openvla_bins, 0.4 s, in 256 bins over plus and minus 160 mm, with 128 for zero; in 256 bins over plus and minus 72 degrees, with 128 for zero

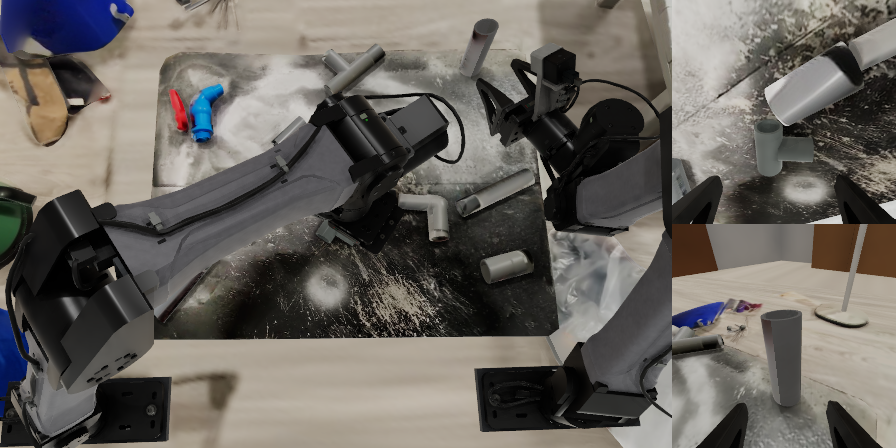R 240 -214 742, -50 -79 36, 87 -48 15, 59. L 8 -9 675, -5 23 97, 85 53 -8, 82. Camera 712, 2 -26 -97

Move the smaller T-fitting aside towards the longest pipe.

128 128 129 128 128 128 165 130 133 132 128 129 129 228
